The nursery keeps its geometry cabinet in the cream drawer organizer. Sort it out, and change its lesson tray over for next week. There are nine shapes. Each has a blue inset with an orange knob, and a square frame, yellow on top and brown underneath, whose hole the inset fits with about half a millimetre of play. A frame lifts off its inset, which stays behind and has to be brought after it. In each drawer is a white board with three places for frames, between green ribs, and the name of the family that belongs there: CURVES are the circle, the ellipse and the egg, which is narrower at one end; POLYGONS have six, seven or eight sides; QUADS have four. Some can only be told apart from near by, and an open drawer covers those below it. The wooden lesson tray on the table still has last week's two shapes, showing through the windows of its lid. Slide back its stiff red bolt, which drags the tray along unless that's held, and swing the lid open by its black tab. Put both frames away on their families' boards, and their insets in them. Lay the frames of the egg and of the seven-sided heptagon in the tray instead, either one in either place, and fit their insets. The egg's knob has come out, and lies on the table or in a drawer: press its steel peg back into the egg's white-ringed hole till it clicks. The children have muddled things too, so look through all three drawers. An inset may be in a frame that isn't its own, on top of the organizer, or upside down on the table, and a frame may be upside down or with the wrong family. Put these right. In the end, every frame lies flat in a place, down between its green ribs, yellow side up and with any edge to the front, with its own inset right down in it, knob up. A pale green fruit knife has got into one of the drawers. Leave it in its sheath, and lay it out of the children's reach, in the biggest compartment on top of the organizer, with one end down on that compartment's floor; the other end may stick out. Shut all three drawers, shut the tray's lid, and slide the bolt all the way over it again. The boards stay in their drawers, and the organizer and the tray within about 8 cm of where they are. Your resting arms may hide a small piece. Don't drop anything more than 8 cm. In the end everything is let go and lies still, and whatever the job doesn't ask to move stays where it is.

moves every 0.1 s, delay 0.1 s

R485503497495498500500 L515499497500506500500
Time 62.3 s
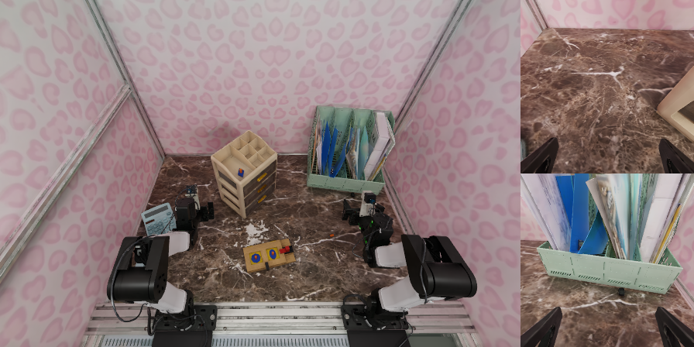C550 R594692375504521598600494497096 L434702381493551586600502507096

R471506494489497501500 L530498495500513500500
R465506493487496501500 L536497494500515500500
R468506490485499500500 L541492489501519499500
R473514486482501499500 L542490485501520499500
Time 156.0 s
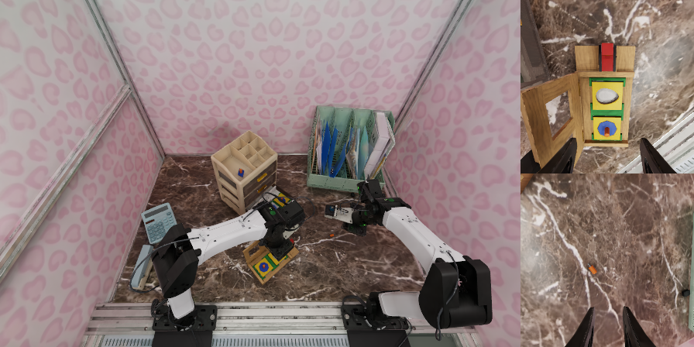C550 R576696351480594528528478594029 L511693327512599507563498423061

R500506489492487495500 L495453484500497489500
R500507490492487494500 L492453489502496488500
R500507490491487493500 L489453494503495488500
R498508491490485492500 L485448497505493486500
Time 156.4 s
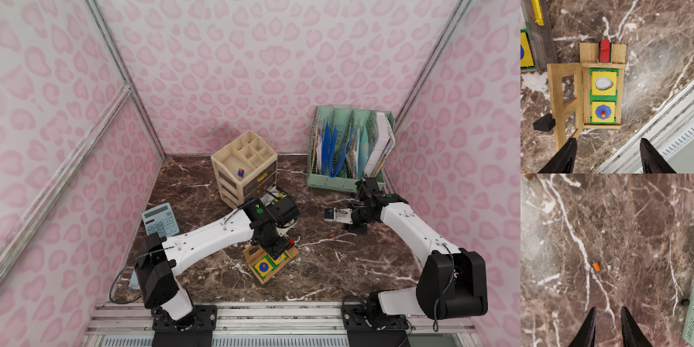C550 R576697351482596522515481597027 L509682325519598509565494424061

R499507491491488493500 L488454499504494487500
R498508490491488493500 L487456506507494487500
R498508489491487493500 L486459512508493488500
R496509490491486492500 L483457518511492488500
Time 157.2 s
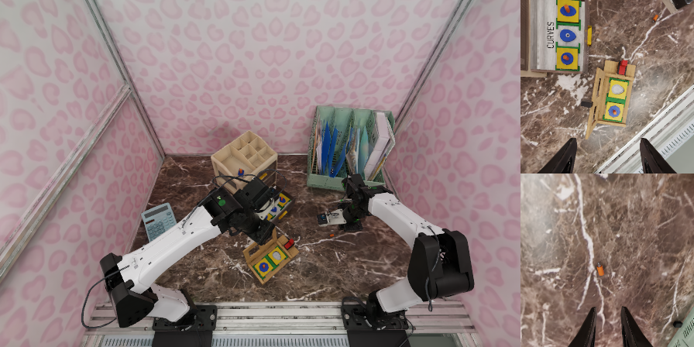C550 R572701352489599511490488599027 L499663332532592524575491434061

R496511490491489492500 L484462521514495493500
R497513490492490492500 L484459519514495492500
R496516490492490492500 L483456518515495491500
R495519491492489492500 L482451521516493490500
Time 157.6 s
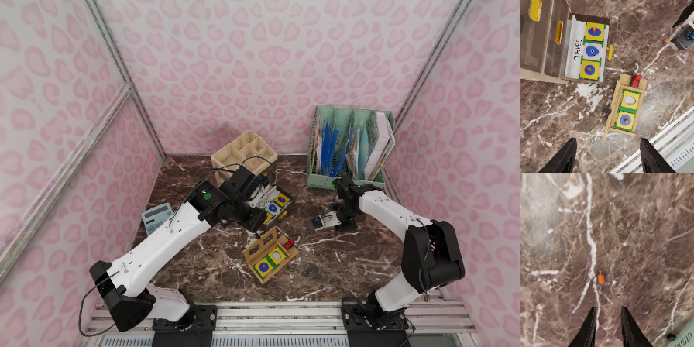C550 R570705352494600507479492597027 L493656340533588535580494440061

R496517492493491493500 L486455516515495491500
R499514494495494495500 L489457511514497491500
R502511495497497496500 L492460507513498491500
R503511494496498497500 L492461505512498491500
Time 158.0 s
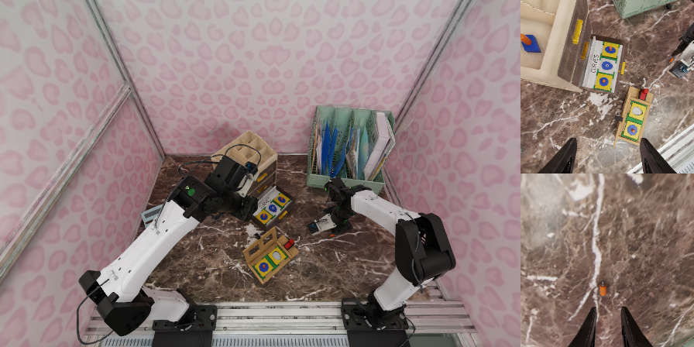C550 R568709352498600504471496596027 L488648345534583544584495446061

R503513491495498497500 L494461503512498491500
R503514488494498497500 L495464501511499491500
R504514486494498497500 L497467500510500492500
R504513486494498497500 L497470500510500492500
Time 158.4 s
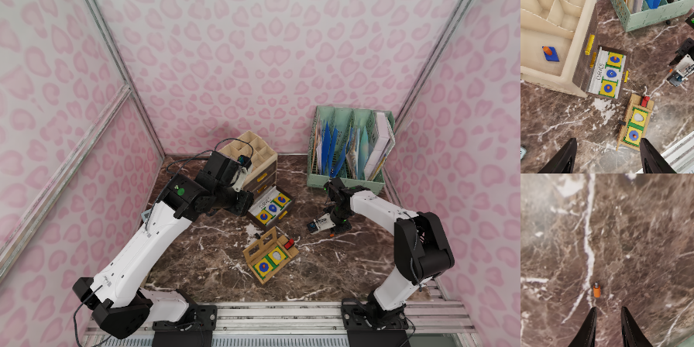C550 R567710353499600506471494596027 L486642347535579549585494448061

R503512487493499497500 L498470500509500492500
R503511487493499497500 L498470500509500492500
R503511487493499497500 L498469500510500492500
R503510487494499498500 L499472499509501493500
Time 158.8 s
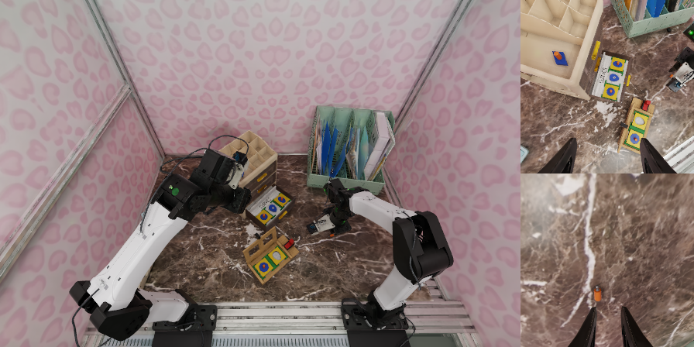C550 R567712353499600506471494596027 L484639348536577552586494450061

R503509487494499498500 L500476498508501493500
R504509486493499497500 L502477498508502494500
R504508486493499497500 L503478497508502494500
R504508486493499497500 L503478497508502494500
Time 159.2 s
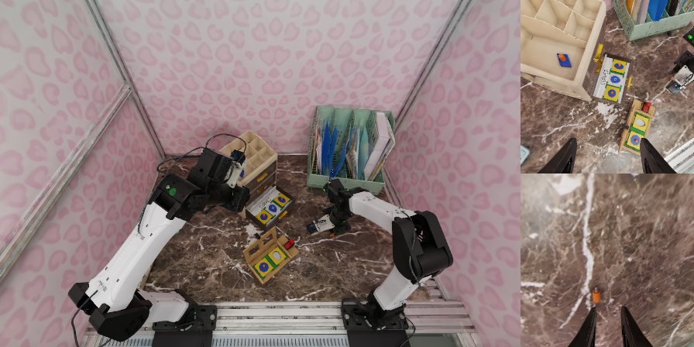C550 R567712353499600506471494595027 L484638348536577553587494451061

R504508486493499497500 L503477497508502494500
R504507486494499498500 L502480498507502494500
R503504488495499498500 L503486499504502496500
R502502492496499499500 L503494500
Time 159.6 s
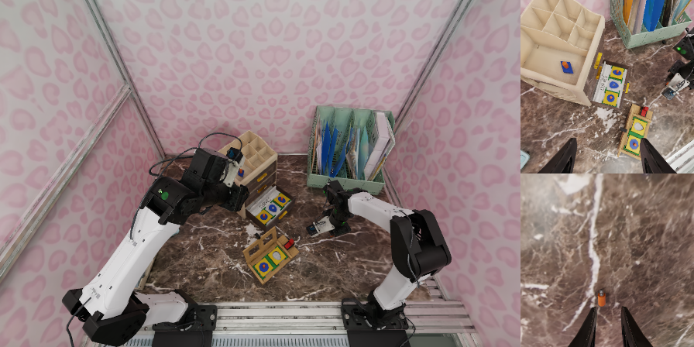C550 R568714351500600503471497596027 L483633348539572557586493450061

R501500496 L503500501
L502503501
L501504501
R499499502 L501504501
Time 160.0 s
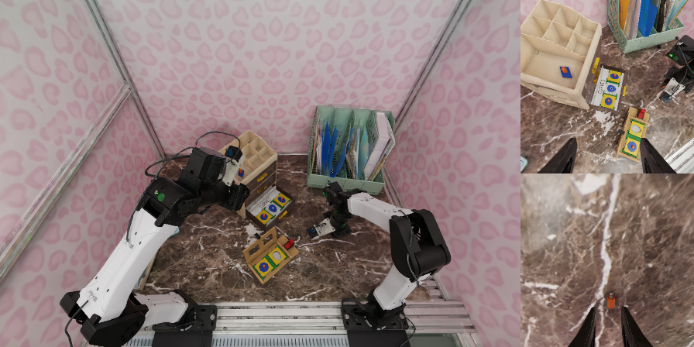C550 R568714349501600499470501595027 L484632347541570558585492448061

R499499503 L500504501
R499499503 L500502500
R499498503
R499498503
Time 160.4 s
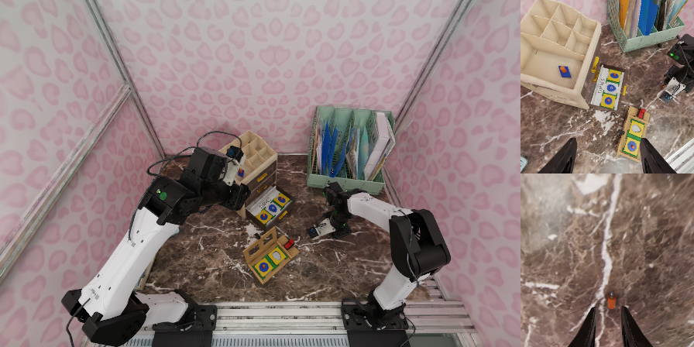C550 R568714349501600499470501595027 L484632348541571557585492448061

R499498503
R499499502
hold
hold
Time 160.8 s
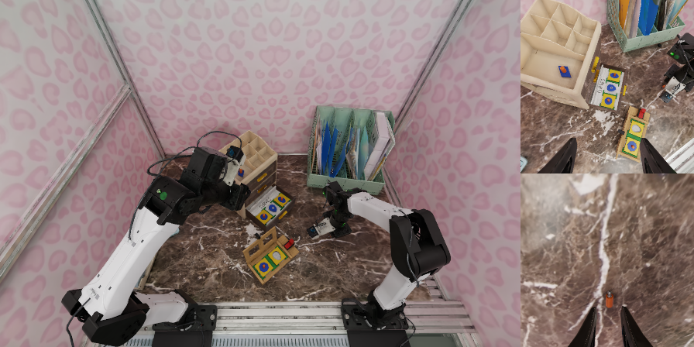C550 R568714350501600500470500595027 L484632348541571557585492448061

hold
R499504501
R498509501
R498512501
R498513501
R499511500
R499512498
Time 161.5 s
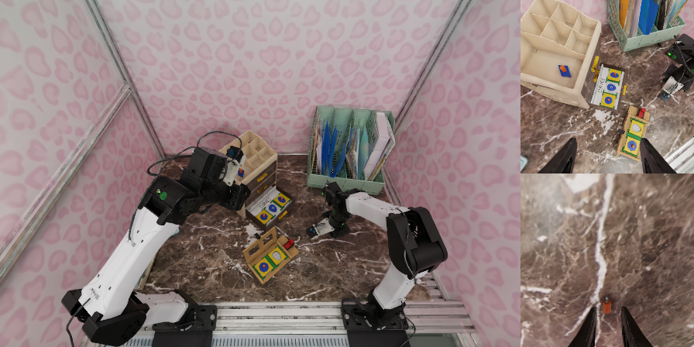C550 R568716350501600500470501595027 L484632348541571557585492448061

R499512498
R499513498
R499512498
R500509498
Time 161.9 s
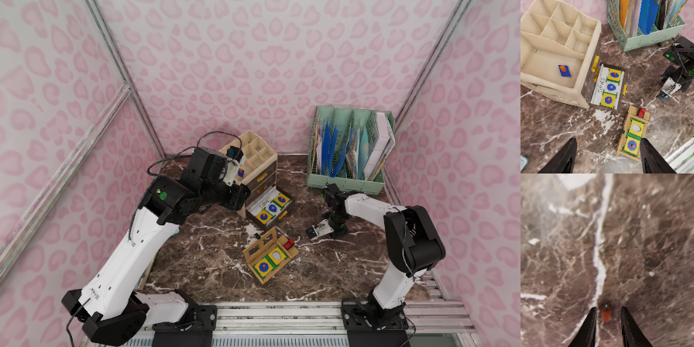C550 R568719351501600500470501595027 L484633348541571557585492448061

R500507498
R500505497
R500505496
R500505496
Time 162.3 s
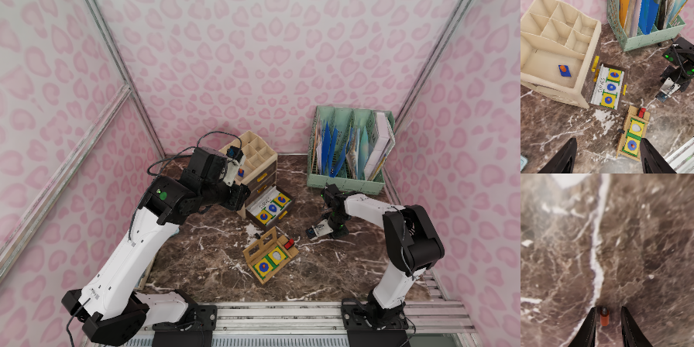C550 R568720351501600500470500595027 L484633348541571557585492448061

R500504496
R500503497
hold
hold
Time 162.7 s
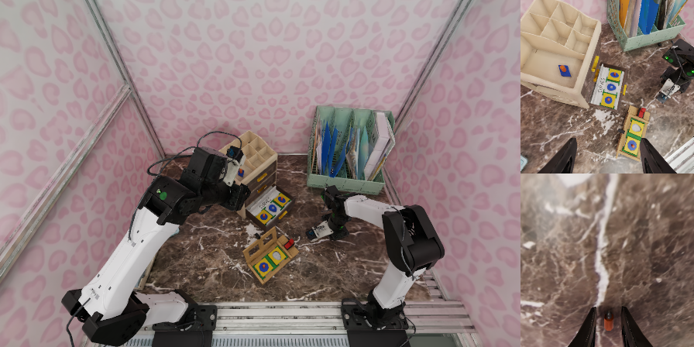C550 R568721350501600500470501595027 L484633348541571557585492448061

hold
hold
R499499500500501500473
R499499500500500500473
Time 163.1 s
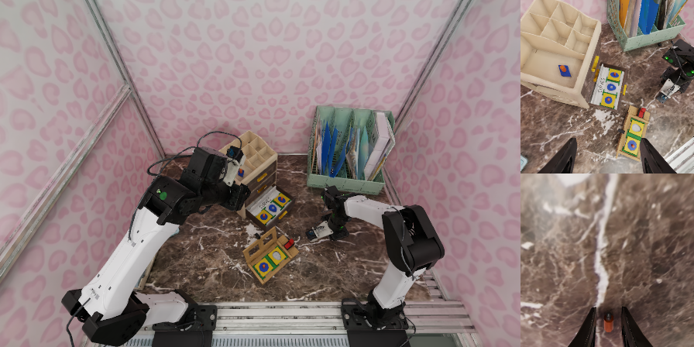C550 R568721350501600500470500595018 L484633348541571557585492448061

R499499500500500500490
R500499500500501500493
R500499500500501500493
R500499500500501500493
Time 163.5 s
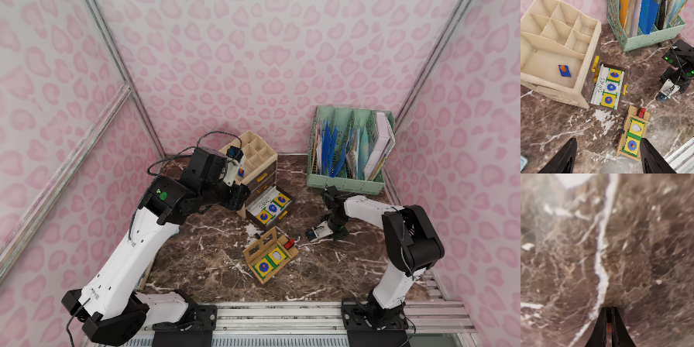C550 R568721350501600500469500595008 L484633348541571557585492448061

hold
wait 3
R500497500501500500493 L513508502501506502500
R500494500502500501493 L526515503501512505500
R500493500 L530518504501513506500
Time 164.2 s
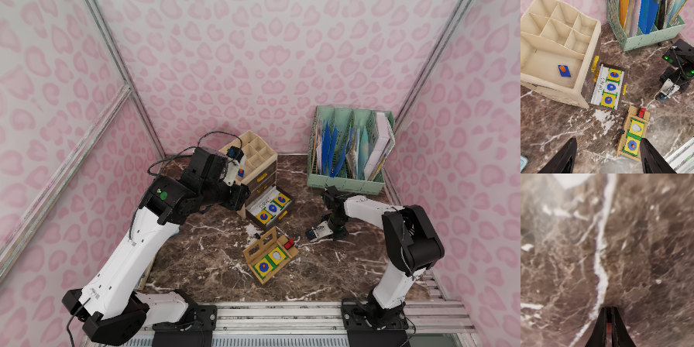C550 R568721350501600500470500595008 L485633348541571556584493447061

R502487500 L535524505501515507500
R504483500501501500493 L535526506501517507500
R505482500 L532523505502516506500
R509483501500503499493 L534525506502517506486
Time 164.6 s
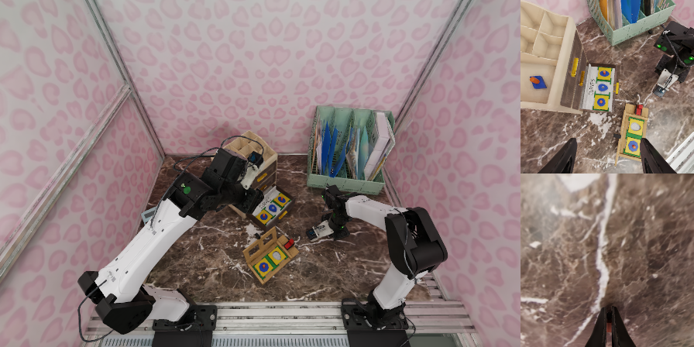C550 R568718350501600501470499595008 L495640349544575550576499435061

R513485502500505498493 L536527506503518505486
R516487502500506497493 L536527505503517505492
R524486501499510496493 L537529505502518505489
R530484500498513494493 L538529505503518505489
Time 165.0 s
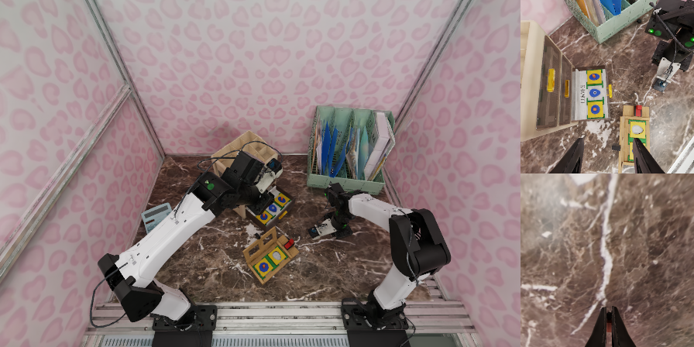C550 R570716349501600499474501597008 L505647351546577544565504424045

R533483500498514493493 L537528504503518505494
R535483497497515493493 L537530502503519505491
R536483494495516492493 L537531500503519505491
R535484493495516493493 L535530499502518504495
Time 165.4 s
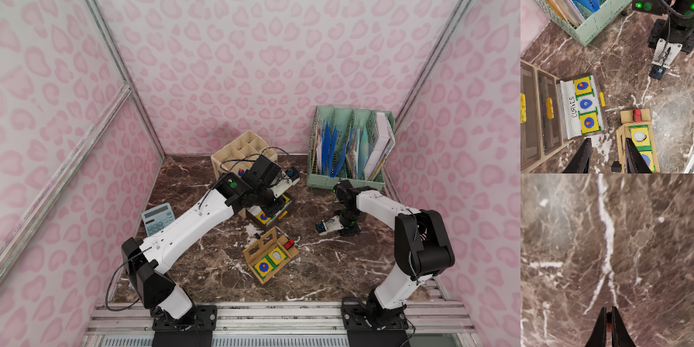C550 R579713349504600495489506599008 L516656352547580538552509415031

R533484491494516493493 L535532497502518504500
R532485489494516493493 L535533496503519504500
R530486488493515493493 L534532495503518503500
R530485486492518493493 L531535495502516503500
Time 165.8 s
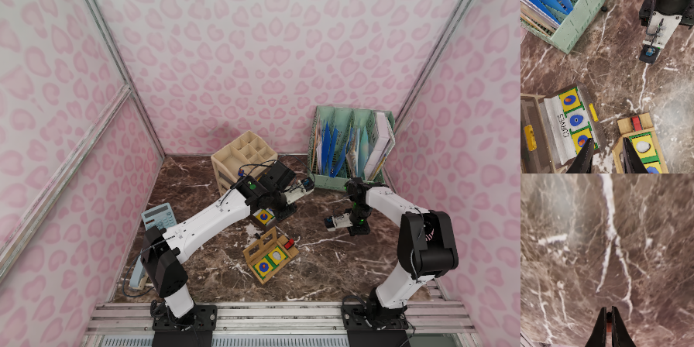C550 R588709347507599488506512599008 L526665352548582531537514408029

R531484483491521494493 L529538497501514502500
R530485480489523495493 L523537500501510501500
R527486478488524495493 L518536502500507500500
R521488478486524496493 L512524500500504499500
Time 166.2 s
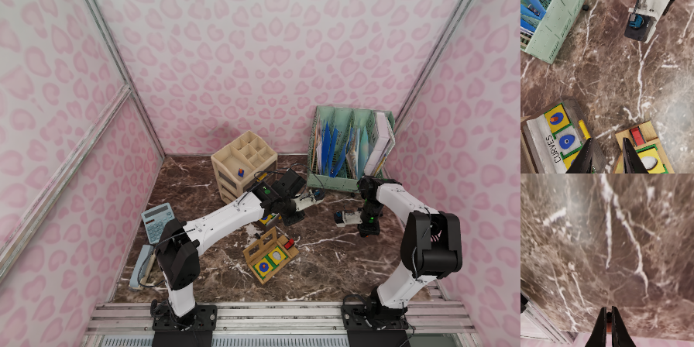C550 R596705343507598480528517595008 L533676352549583527526516405029

R516489478486525497493 L509513499500503498500
R511491480485525498493 L506506497500503498500
R506490480486526499493 L505505496500503499500
R499491484486526501493 L503507495499503500500
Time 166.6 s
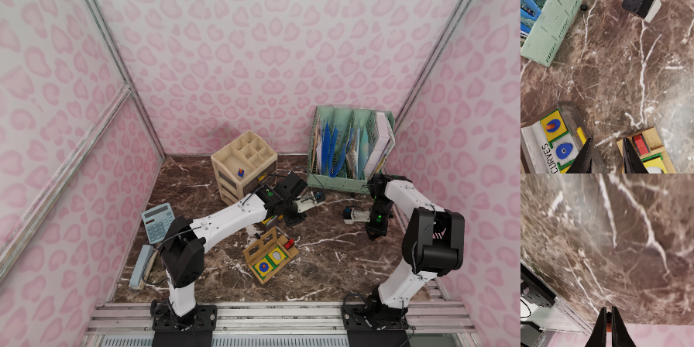C550 R601702339504595470548524584008 L535679353550582528525517405029

R494492485486527503493 L502507494499503500500
R489493488486527504493 L502507495
R485494490486527504493 L501505496
R479495494486527504493 L501501499
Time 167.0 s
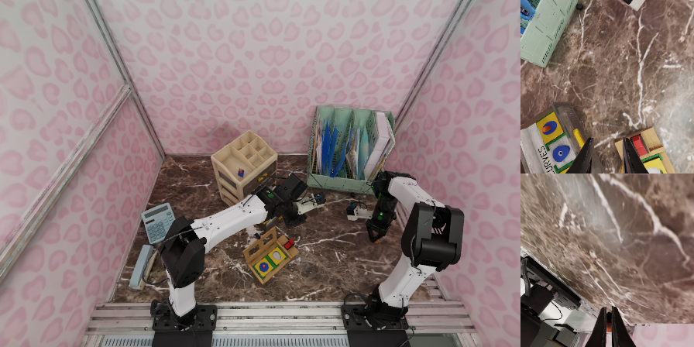C550 R600701337494592461567533567008 L535680352550582526524516404029

R475495497486527504493
R471496499486527505493
R468497501486528505493
R463497503486527505493
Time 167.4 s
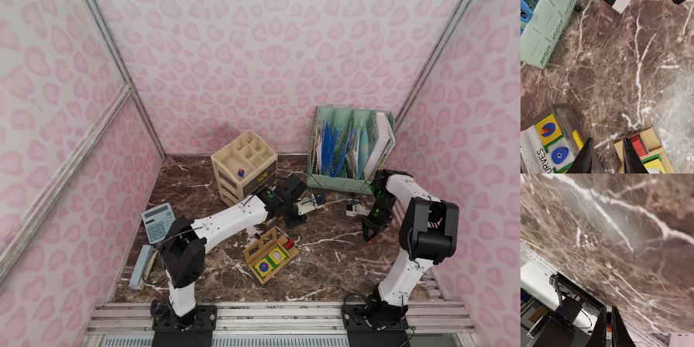C550 R593701337478587456581542541008 L536680352551582526523516404029

R460498505485527505493
R457498507485527505493
R456499509484528506493
R454498509484528506493
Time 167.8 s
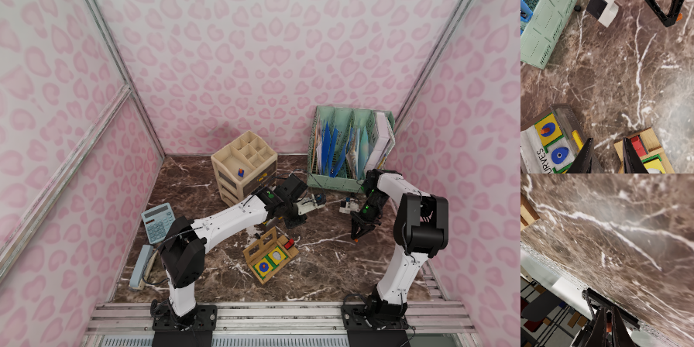C550 R582701340463580454586548515008 L536680352551582526523516404029

R453499511484528505493
R451499512484527505493
R450500514484527505493
R451499515484527505493
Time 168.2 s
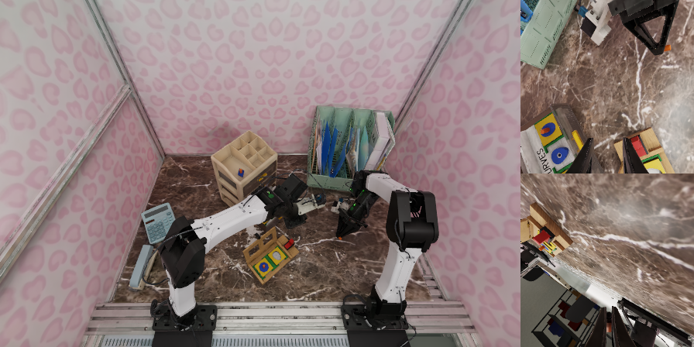C550 R568701342448572453584552486008 L536680352551582526523516404029

R453499515484527505493
R455497514483527505493
R456497513482526505493
R459496511481526505493
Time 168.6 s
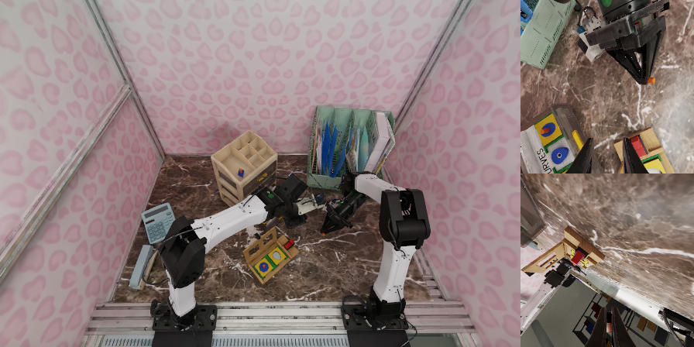C550 R554700345435563458576551460008 L536680352551582526523516404029

R462496510480525505493
R467493510479525505493
R471490511480525505493
R477486512481524505493
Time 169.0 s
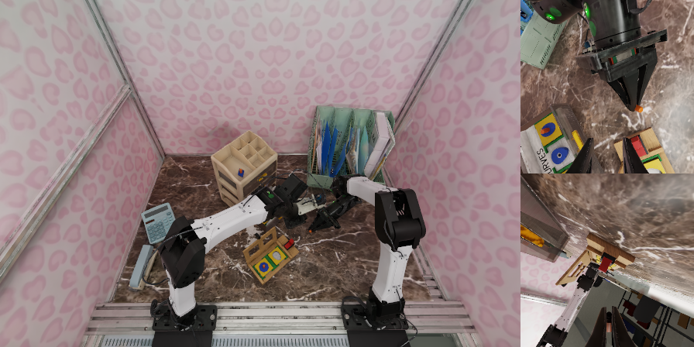C550 R543699347424554463562543435008 L536680352551582526523516404029

R481482513482524505493
R487477514484523505493
R491476514487520505493
R494478513488517505493
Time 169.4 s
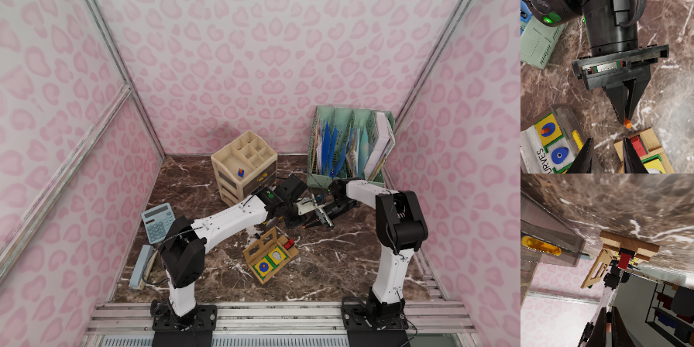C550 R538696350416546471545530416008 L536680352551582526523516404029

R497485510492512504493
R499487508494510504493
R500487507494509504493
R500485507494510504493
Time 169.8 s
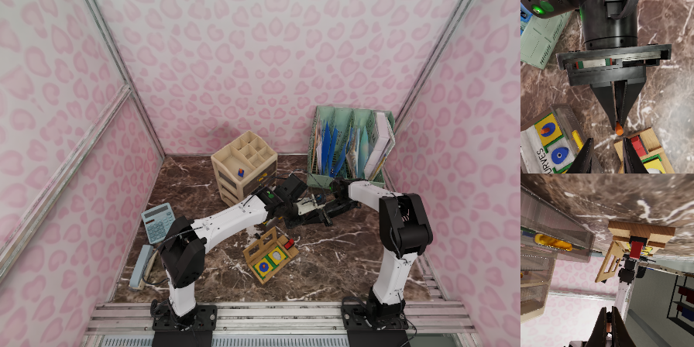C550 R537693351412541477534521408008 L536680352551582526523516404029

R501484508494510504493
R502485507495509504493
R501488507498507504493
R501491505500504503493
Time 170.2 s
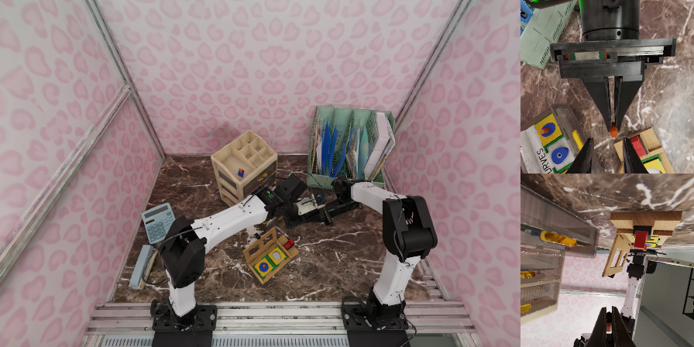C550 R537691352410539481526514405008 L536680352551582526523516404029

R501493504501503503493
R501493504502502502493
R501493504503501502493
R502493503503501502493
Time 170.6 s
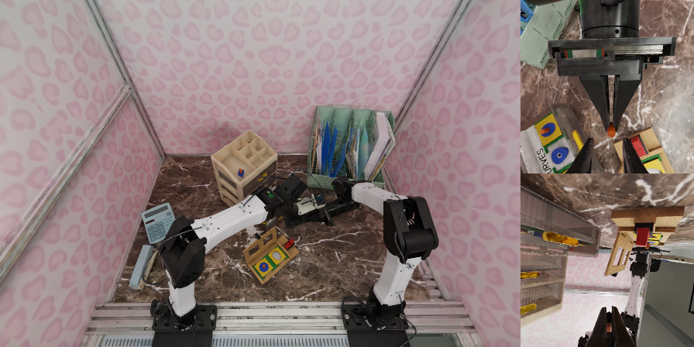C550 R536690353409538482524513404008 L536680352551582526523516404029

R502494503503501502493
R501496502502501502493
R500498501
hold
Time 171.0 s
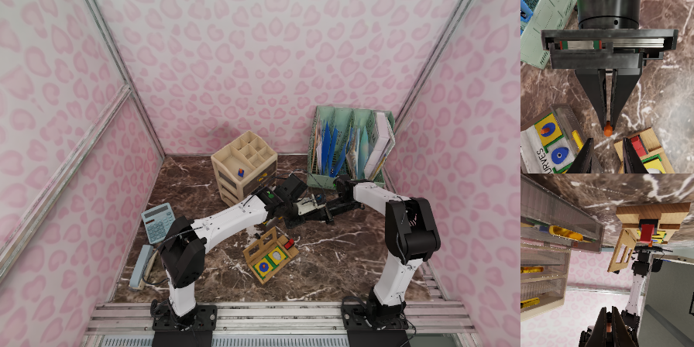C550 R537688354408537484523515404008 L536680352551582526523516404029

hold
hold
L501504501497498503500
L502507503495497505500
L502507504495497505500
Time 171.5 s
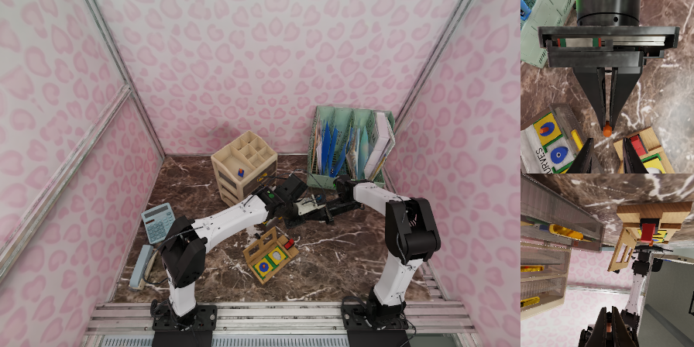C550 R537688354408536484523515404008 L536681352550583525522515404029

L501505503497497503500
L500504502
L501502503
L503503504
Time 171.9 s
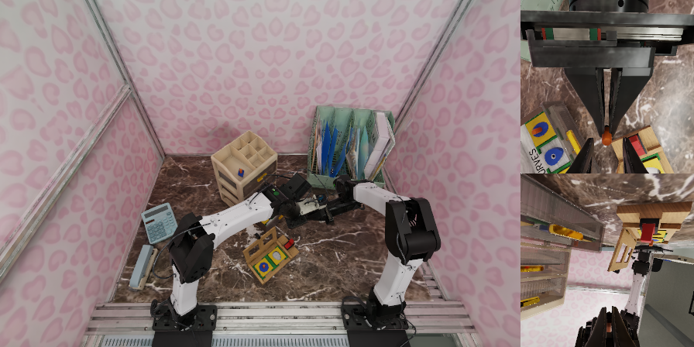C550 R537688354408536484523515404008 L536684352546586522523512403029

L504503504
L503502504
L504500504
L504498504
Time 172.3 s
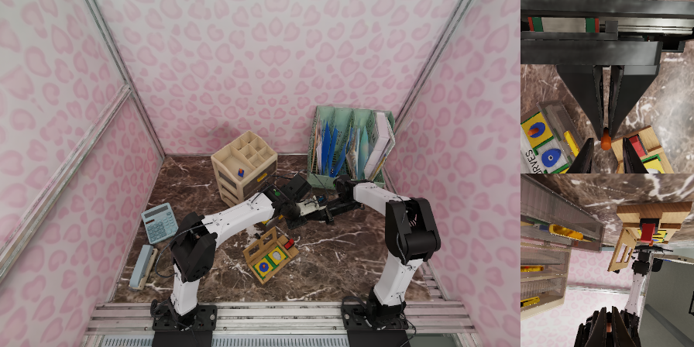C550 R537688354408536484523515404008 L536686352545587521523512403029

L503498504
L503498503
L503498503
L503498503
L502499502
